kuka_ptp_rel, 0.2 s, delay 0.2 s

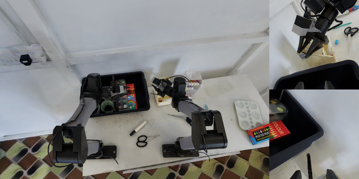R joints 3 84 33 25 -35 -44, 378 -109 137, 70 61 -36, 71 -56 43, 34. L joints -3 77 45 -8 73 63, 287 56 215, 17 -96 -21, -92 -8 -39, 29. Camera -89 15 900, 49 0 -87, -2 -100 -2

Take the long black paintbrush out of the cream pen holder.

R: PTP_REL {A1 0.04, A2 -0.01, A3 -0.11, A4 0.38, A5 0.06, A6 -0.01}
R: GRIP(0.0)
L: GRIP(29.4)
